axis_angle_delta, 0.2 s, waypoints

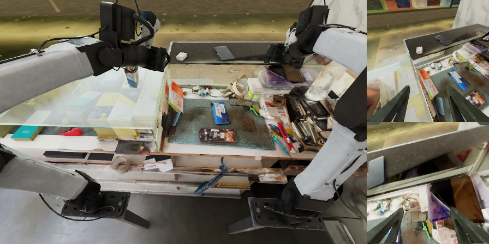R 527 -366 230, 75 -9 -65, -20 -97 -10, 89. L 406 111 305, 82 -38 -43, -42 -91 -1, 69. Camera -90 -1 549, 64 5 -77, 5 -100 -2

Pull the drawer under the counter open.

right position: -2.6 -2.9 2.1; rotation: 0.34 -0.19 -0.92 5.3; gripper: 9.0
left position: -2.6 2.3 -0.1; rotation: 0.57 -0.81 0.14 6.2; gripper: 3.2
